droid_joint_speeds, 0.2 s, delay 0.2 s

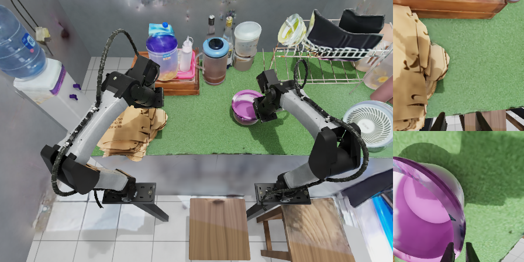R joints 16 85 66 -56 0 91, 295 -223 122, 23 7 -97, -93 -26 -24, 13. L joints -28 78 83 -69 -5 -27, 281 179 245, 44 -13 -89, -2 -99 13, 30. Camera -187 14 901, 47 2 -88, 1 -100 -2

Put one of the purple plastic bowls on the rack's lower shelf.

[0.02, 0.03, -0.01, 0.05, 0.00, 0.02, 0.85, 0.00, 0.00, 0.00, 0.00, 0.00, 0.00, 0.68]
